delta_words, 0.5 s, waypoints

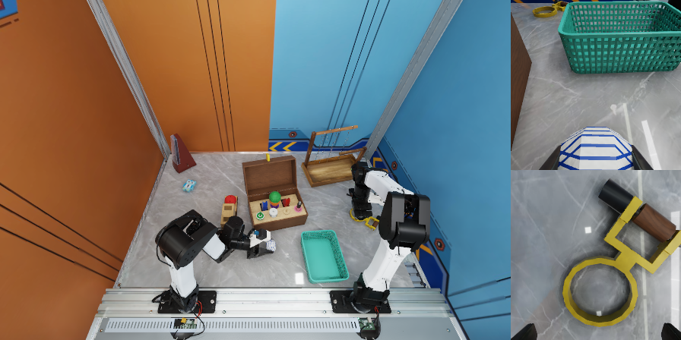R 454 826 475, 26 97 -2, -9 1 -100, 93. L 54 844 317, 94 34 0, 0 0 -100, 46. Camera 879, -1 76 65, 100 1 0

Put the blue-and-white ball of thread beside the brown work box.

R right 0 tipaway 0 open 1 L down 12 near 2 cw 1 close 46
